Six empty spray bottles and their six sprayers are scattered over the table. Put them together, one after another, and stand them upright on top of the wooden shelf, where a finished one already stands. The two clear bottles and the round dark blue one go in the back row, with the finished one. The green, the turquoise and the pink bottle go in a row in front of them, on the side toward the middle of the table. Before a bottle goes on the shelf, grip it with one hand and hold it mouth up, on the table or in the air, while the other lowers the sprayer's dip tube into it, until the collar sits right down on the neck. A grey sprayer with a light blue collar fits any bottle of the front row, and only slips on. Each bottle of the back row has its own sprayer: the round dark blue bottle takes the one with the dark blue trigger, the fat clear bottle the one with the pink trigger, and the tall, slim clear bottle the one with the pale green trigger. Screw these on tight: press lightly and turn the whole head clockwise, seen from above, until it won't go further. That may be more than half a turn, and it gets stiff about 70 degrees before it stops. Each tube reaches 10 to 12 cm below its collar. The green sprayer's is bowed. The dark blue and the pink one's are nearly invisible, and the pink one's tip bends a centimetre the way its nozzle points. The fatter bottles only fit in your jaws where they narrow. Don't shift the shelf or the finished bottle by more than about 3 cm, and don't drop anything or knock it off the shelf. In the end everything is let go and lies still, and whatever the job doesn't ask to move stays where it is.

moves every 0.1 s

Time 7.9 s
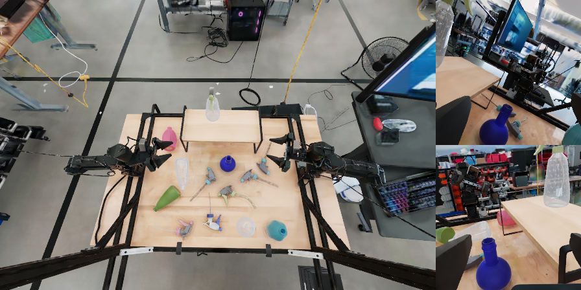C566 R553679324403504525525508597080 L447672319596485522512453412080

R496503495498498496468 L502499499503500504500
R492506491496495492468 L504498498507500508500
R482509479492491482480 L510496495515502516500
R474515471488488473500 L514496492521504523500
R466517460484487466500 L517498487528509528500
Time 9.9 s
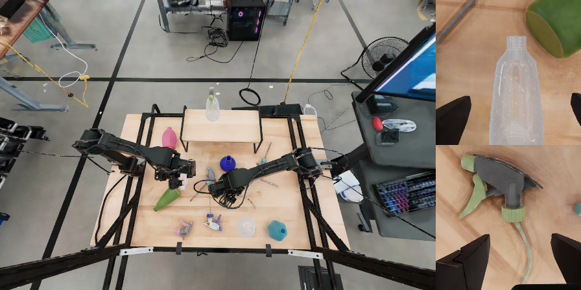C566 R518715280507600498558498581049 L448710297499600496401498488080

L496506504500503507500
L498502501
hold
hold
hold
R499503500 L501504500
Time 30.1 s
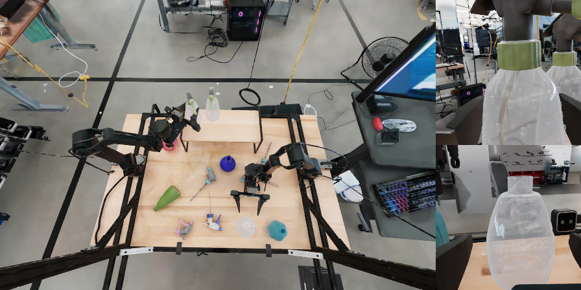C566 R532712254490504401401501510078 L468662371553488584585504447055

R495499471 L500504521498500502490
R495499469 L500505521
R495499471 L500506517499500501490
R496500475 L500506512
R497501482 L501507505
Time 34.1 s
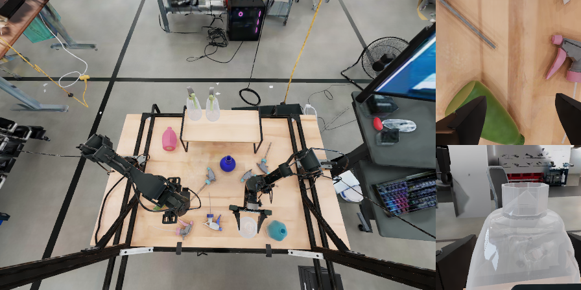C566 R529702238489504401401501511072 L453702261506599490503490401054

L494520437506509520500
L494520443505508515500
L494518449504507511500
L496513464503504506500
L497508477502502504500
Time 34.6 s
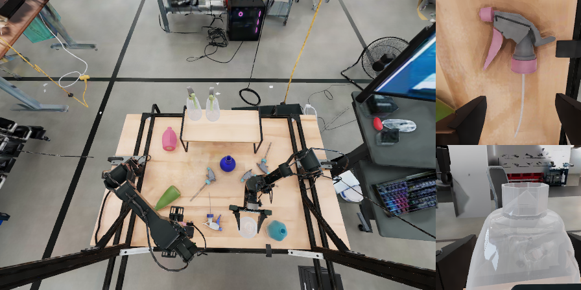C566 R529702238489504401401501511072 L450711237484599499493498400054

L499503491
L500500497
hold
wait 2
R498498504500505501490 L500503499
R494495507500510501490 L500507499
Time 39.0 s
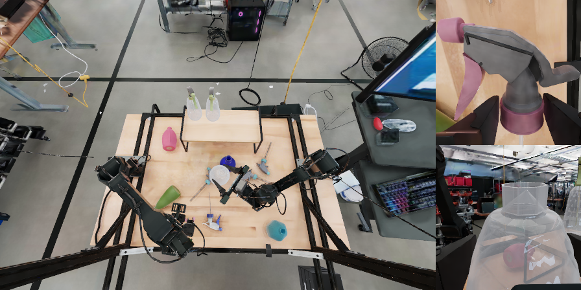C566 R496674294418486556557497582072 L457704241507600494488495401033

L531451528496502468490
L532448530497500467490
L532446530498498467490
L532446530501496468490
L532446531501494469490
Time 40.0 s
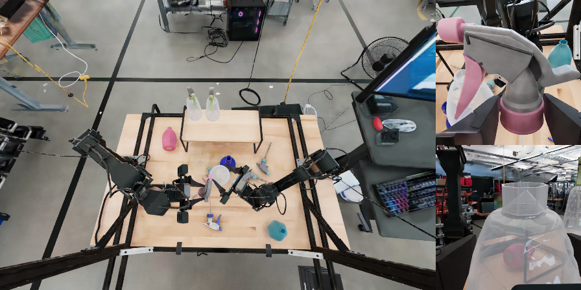C566 R496674294418486556557497582072 L489650271588545512510508401033

L529444532503482478490
L528445532503480479490
L528446532502479480490
L524456529501480483490
L520467525500482486490
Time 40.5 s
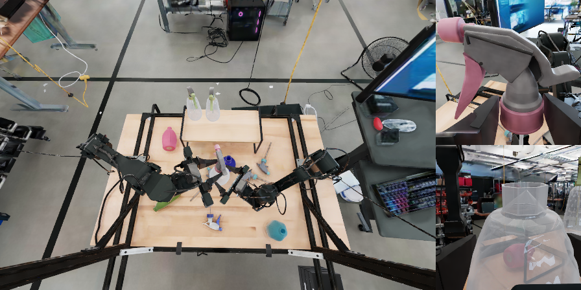C566 R496674294418486556557497582072 L502626285590514541541504409033

L513489517499487491490
L508505510499492494490
L504515505500497498490
L502517501
L500511500
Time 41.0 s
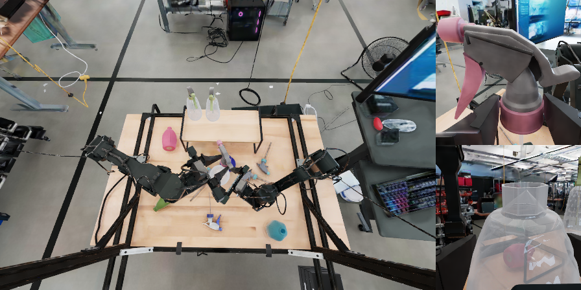C566 R496674294418486556557497582072 L506628291585507553553500415033

L500504500
hold
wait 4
L500502500
L500503500
R501500499499500500490 L500506500
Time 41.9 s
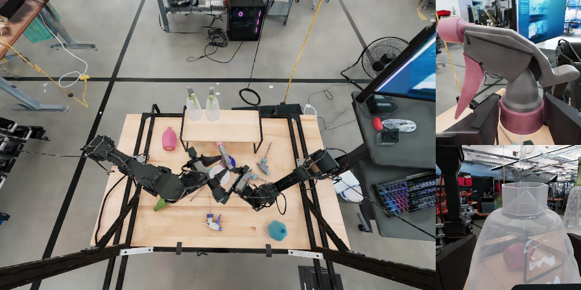C566 R496674294418486556557497582072 L506629291585506553553499415033

R501500499498500499490 L499509500499499500490
R501499499 L498512501
R501498500 L498514502
R501497500 L497517503
R500496500 L496518503
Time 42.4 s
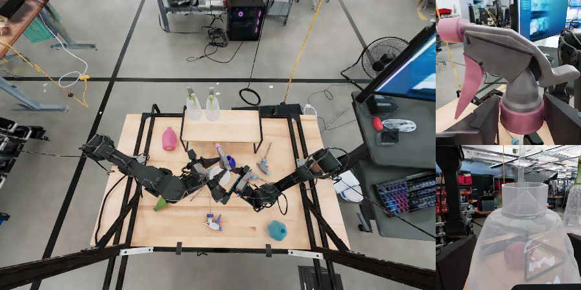C566 R497673293418488556557498582072 L505635291584507553553498416033

R500494500 L496519502
R500492500 L497521502
R500492500 L498521502
R500492500 L498521501
R501493500 L499521500
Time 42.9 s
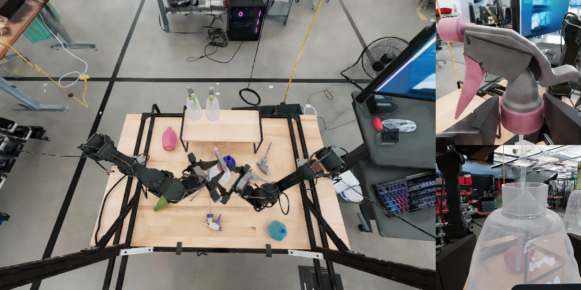C566 R497669293418488556557498582072 L503646292584507553554498416033

R501494501 L500520500
R500495500 L500518500
R500497500 L500517500
L500514500
L500511500
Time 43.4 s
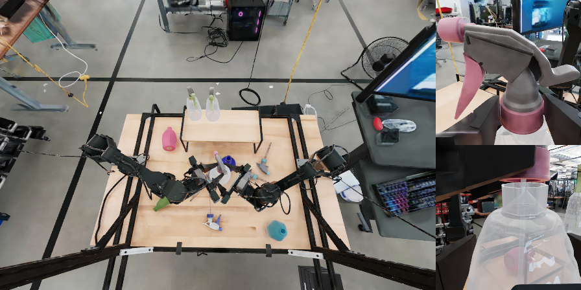C566 R497668293418488556557498582072 L503653292584506553554498416033

L500506500
L500504500
L501504501
L501504501
L500503500
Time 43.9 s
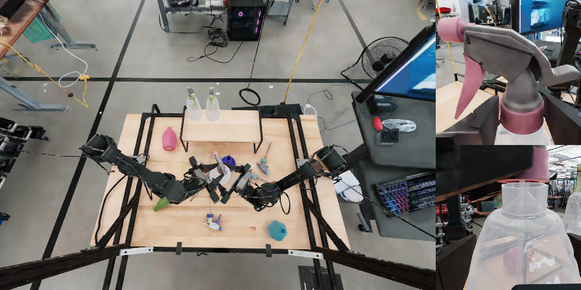C566 R497668293418488556557497582072 L503653292585506553553497415033

L500503500
L500503500
L500502500
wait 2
L500500500
L500497500
L500496501
L500496501
L500498501
L500501500
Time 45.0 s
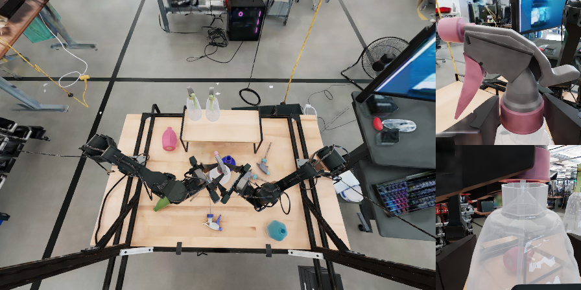C566 R497668293418488556557497582072 L503653292585507553553498415033

L500506500
L500509500
L500509500
L500509501
R500498500500498500490 L499506500501502501490
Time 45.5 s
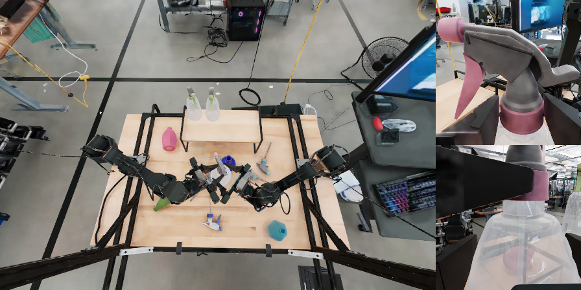C566 R497668293418488556557497582071 L503656292585506553553498415033

R500499501500497500490
R500500500500494500490 L500501500500505501490
R500500500500493500490 L500500499500508500490
R500499500500490500490 L500500499500511500490
R500500499500489500490 L500500498500512500490
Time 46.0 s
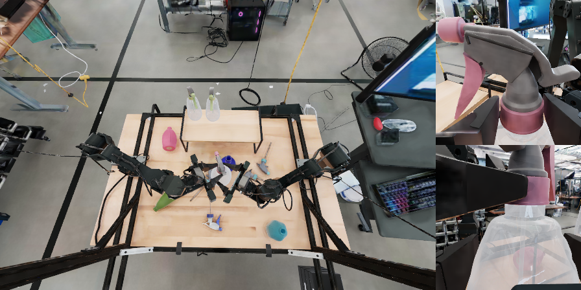C566 R497668293412489545546497589069 L503657293590507543543498410033

R500500498500488501490 L500500498501512500490
R499500499500489501490 L500500499501512500490
R499501499500489500490 L500500499501512500490
R500500499500489500490 L500500498500512500490
R500501500500488500490 L501500498500512500490
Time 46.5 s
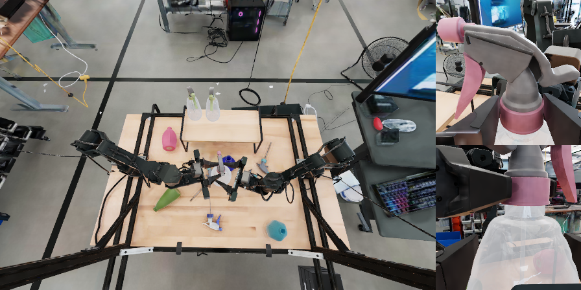C566 R496668292404488527528498596068 L503657292597507524524498403033

R500500499500488500490 L500500498500512500490
R499501499500489500490 L500499498500512499490
R499501498501489500490 L500499498501512499490
R500501499501489500490 L500499498501512499490
R500501500501488499490 L500499498500512500490
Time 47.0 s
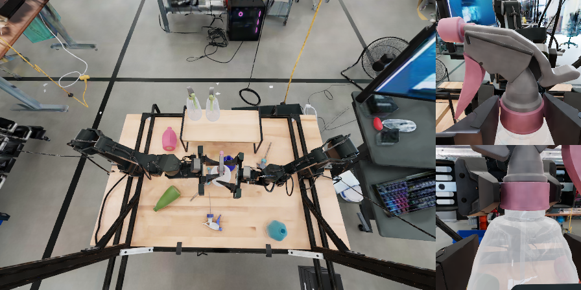C566 R496667292401488510510498599068 L503657291600507505506499400033

R499501498500488499490 L500498498500512500490
R499502498500488499490 L500498498500512500490
R499502499500489499490 L500498499500511499490
R500503499501489499490 L500499498501511499490
R500503499501488499490 L500498498501512499490
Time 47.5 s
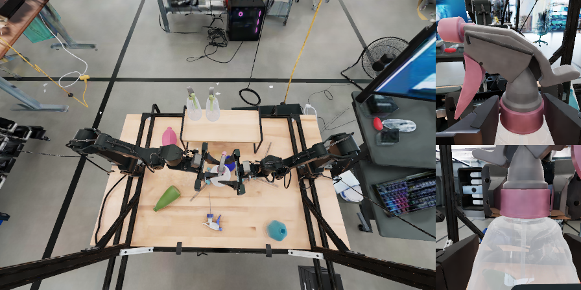C566 R496667291402488488488498599068 L503657291598507484484498401033

R500503499500488500490 L500497498500512499490
R500503498500488499490 L499497499500512499490
R500503499500489499490 L499498498501512500490
R500503499500489499490 L500497499501512499490
R500504499501488499490 L500497499500512499490
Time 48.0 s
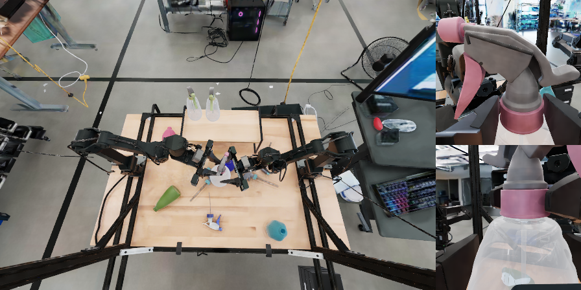C566 R496667290406488468468499595068 L502658291593507464464498407033

R500503499501488499490 L500498499500512499490
R500503498500488499490 L499497498501512499490
R500503499500490499490 L499497498501511499490
R500503500500490499490 L499497499500510500490
R501503500500492499490 L499495500500508499517
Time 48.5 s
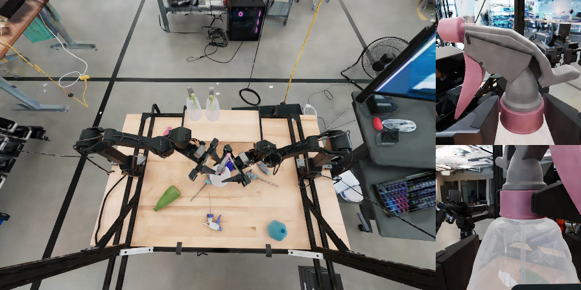C566 R497667290414487451451498587067 L502658290585508447447497415033

R501503500500494499490 L499495500500506499517
R501504499500497499490 L497495500500503499515
R500503500 L495494501
R499503501500502499490 L491496505500498499500
R499504501499505498490 L488496507500496499500
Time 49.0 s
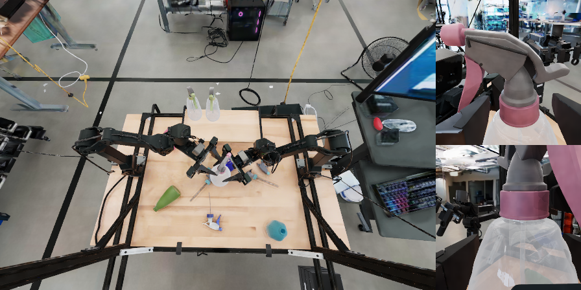C566 R497667290415487449449499586067 L499657292583507445445498416049

R498503502499512499490 L489496505500490500500
R497502502499518499490 L490496504500485500500
R497501504499526500490 L494497501499479499500
R498502506499532499490 L497497499499476499500
R500503506499533499490 L498496497499474499500
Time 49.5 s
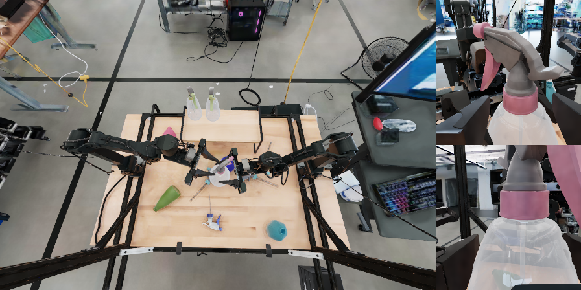C566 R496667291402487486486499599067 L496657292596508474474499403049

R501503506499532499490 L498496497498473499500
R502503504499523499490 L499497497498475499500
R502502503499516499490 L498496498498478499500
R500503502500507499490 L499497498499486500500
R500502501 L499497498499491499500
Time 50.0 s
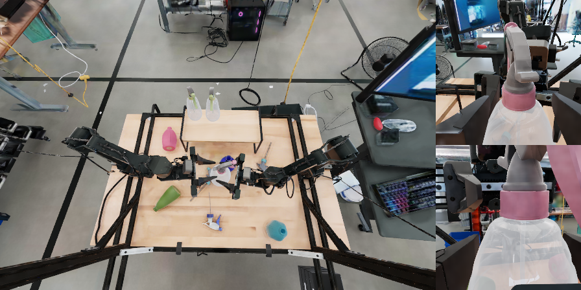C566 R496667292402487516516499599067 L496656291599508509510499400049

R500502501 L500496499499496499500
R500503500 L499497499
R500503500 L500496501
R500502500 L500496500
L500496500
L500496500
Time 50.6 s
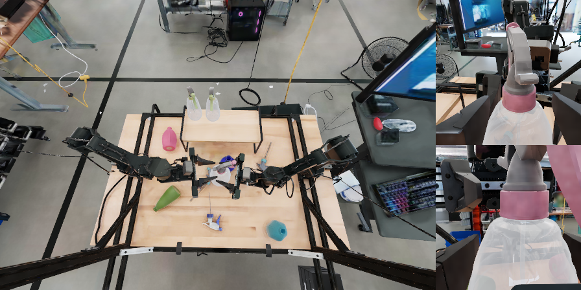C566 R496667292402488515515499599067 L496656291599508512512499401049

L500497499
hold
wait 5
L501500501
R500499501 L502500500
R501498500500500499490 L506500501501500499500
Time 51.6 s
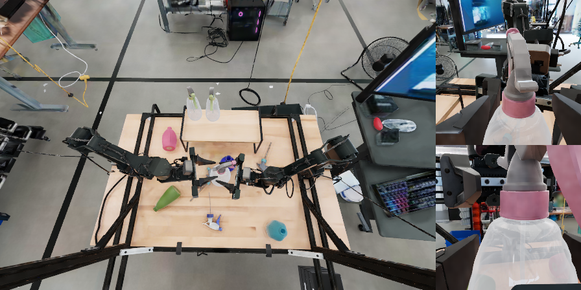C566 R496667292402488515515498599067 L496655291599507512512499401049

R501497500 L509500502
R500497500500501499490 L512501502
R500498500 L512501501501501499500
L511501501
L509501501
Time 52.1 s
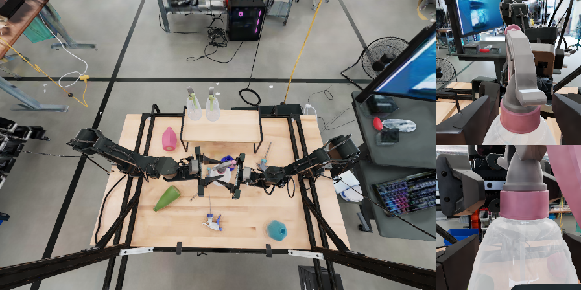C566 R496667292402490516516498599067 L502656291599505511511499401049

L505501500500500500460
L502500500500500500460
L501501501500500500464
L501501500500500500469
R500500500500499500490 L500502500500501501469
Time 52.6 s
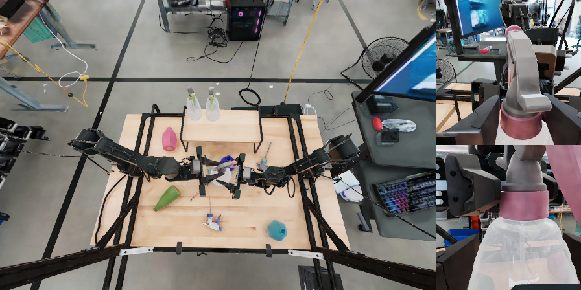C566 R497667292402490516516498599067 L503656291599505511511499401032

L500503501500501501469
R500500500500495500490 L500503500501504500490
R499499499500493500490 L500502499501506500490
R500499499501491500490 L500502499500509500490
R500500498500490500490 L500502499500510500490
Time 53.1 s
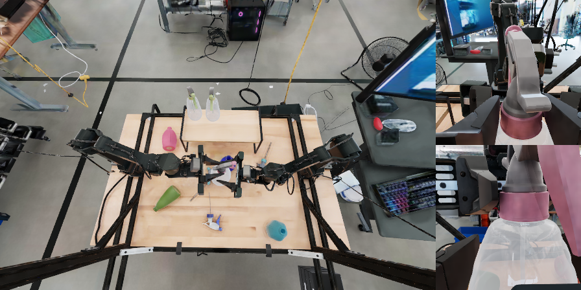C566 R496667292401490507507497600067 L503656291600505502502499400032

R500499499500488501490 L500502499501511500490
R499499498500488501490 L501501499501511500490
R499499498501489500490 L501501498501512501490
R500500500500500500490 L500500500500500500490
R500500500500500500490 L500500500500500500490
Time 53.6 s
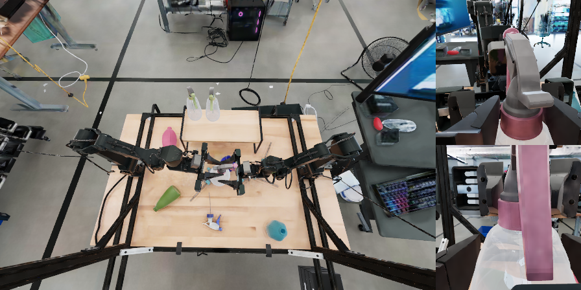C566 R496666291401489494494498600064 L503657291599506489489500401032

R500501501500499500460
R500501501500498500460
R500501499500500499460
hold
hold
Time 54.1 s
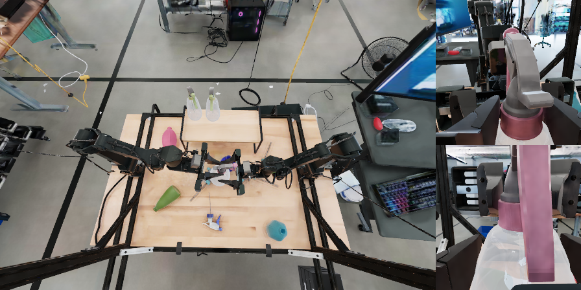C566 R496666291401490493493498600063 L503657291599506488488500401032

hold
hold
L500499500500499499490
R500500499500502499490 L500498499499498499490
R500500499500503498490 L499495499499497498490
R501500499500503498490 L499493499499497497490
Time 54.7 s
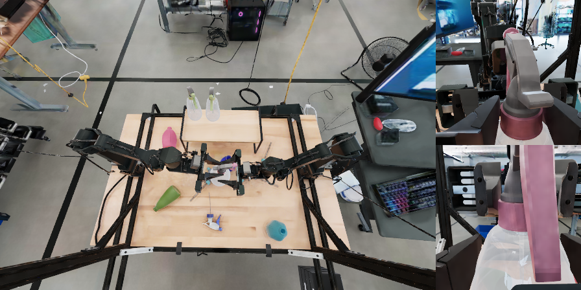C566 R496666291401491495496498600063 L503656291599505491491499400032

L499491500499498498490
L500492500
R499501499500497499490 L500492499500503499490
R499502498500494499490 L500493499500506498490
R500502498500492499490 L499494498500509498490
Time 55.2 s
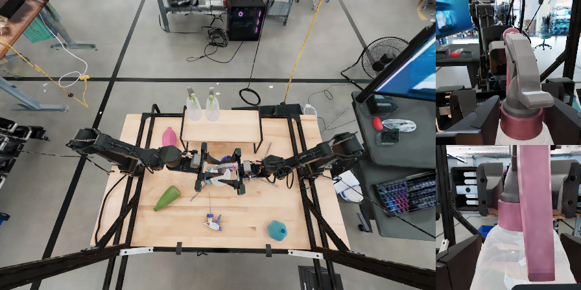C566 R496665291401490492492498600063 L503655291599505487487499401032

R500503498500490499490 L499496499500510499490
R500503499500492499490 L499496499500508499490
R501504498501494499490 L499495498500506498490
R501503497 L499494498500503498490
R500503498 L499495499
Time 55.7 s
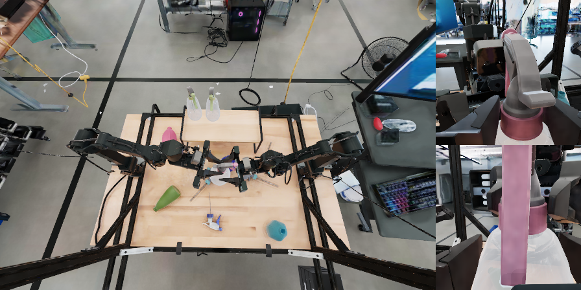C566 R497665292402490483483498599062 L503656291598505478478498402033

R500504498 L499494498
R500504498 L499495499
R500505499 L499495499
R500504499 L500496499
R500504498 L500497499
R500504499 L500497500
R500505499
R500505499
R500505499
